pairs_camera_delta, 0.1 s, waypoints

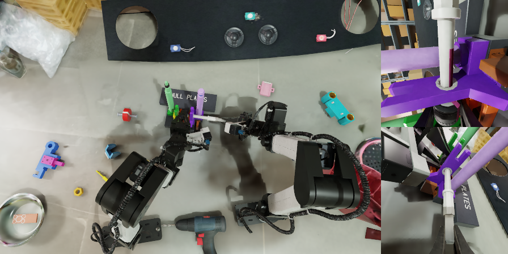R 128 -23 803, -86 -24 45, 13 -96 -26, 10. L -26 -40 809, 15 -83 54, -5 54 84, 32. Camera 829, 0 -31 -95

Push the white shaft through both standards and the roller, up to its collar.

R: position x=-8 y=-2 z=+1 rotation rx=+0.5 ry=-0.5 rz=-0.2 grip=-10 | L: position x=+1 y=+1 z=+0 rotation rx=+0.7 ry=+0.2 rz=+0.0 grip=-32
